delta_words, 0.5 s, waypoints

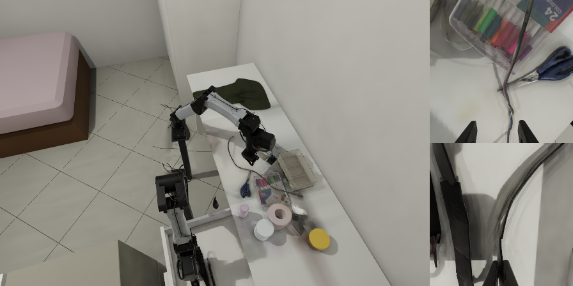R -101 1131 104, 5 98 -19, -96 0 -28, 7. L 192 950 533, 18 97 -16, -66 0 -75, 41. Camera 1061, 0 83 56, 100 0 0

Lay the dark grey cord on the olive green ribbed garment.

R right 1 up 1 near 3 tipaway 0 close 7 L right 14 down 38 near 25 tipnear 1 cw 7 close 1
